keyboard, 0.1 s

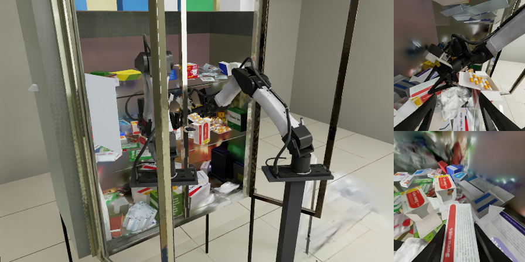R -106 469 1337, -95 30 -3, -3 0 100, 47. L -83 401 1206, 62 6 78, 78 -1 -62, 70. Camera 525, 0 36 93, 100 0 0

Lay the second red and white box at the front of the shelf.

R> x2
